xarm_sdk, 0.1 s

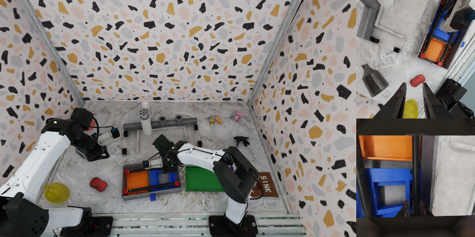R 250 -4 56, 18 29 -94, 96 17 24, 23. L 241 235 203, 16 -29 -95, -87 -50 1, 30. Camera -128 -58 873, 64 -2 -77, -1 -100 1
right.set_servo_cartesian([250.1, -3.8, 55.8, 166.0, -14.4, 103.3])
right.set_gripper_position(216)
left.set_servo_cartesian([241.3, 234.9, 202.6, 179.6, -19.0, -59.8])
left.set_gripper_position(281)

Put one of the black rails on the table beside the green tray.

right.set_servo_cartesian([253.4, -0.2, 31.9, 166.3, -14.5, 103.3])
right.set_gripper_position(222)
left.set_servo_cartesian([241.4, 234.9, 202.3, 179.6, -19.0, -59.8])
